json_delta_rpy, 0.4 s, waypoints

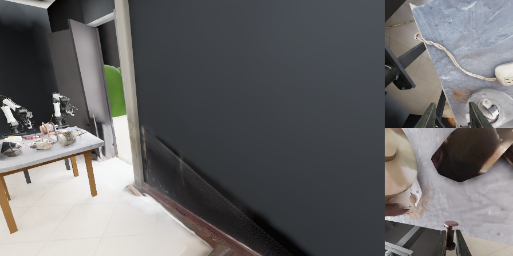R 220 -76 67, 15 32 -93, -17 -92 -35, 12. L 266 245 158, -21 -8 -98, 95 -26 -18, 41. Camera 3022 -439 709, -62 73 -28, 76 65 0

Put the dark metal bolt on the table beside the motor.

{"right": {"position": {"x": 10.1, "y": 8.9, "z": -6.7}, "rotation": {"roll": 1.1, "pitch": -2.6, "yaw": -1.9}, "grip": 0.06}, "left": {"position": {"x": -4.6, "y": 0.0, "z": 1.0}, "rotation": {"roll": -0.1, "pitch": 1.1, "yaw": 0.2}, "grip": 0.45}}
